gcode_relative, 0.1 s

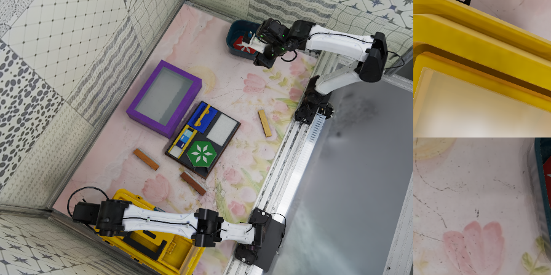R 271 -296 165, 42 0 -91, -1 -100 0, 18. L 424 455 192, 14 4 -99, 34 -94 1, 42. Camera 158 376 1189, 14 -28 -95, -89 -45 0

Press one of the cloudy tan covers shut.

T1 G91 G1 X0.0 Y0.0 Z0.0 A0.0 B0.0 C0.0 S16.4
T2 G91 G1 X0.0 Y0.0 Z0.0 A0.0 B0.0 C0.0 S43.0
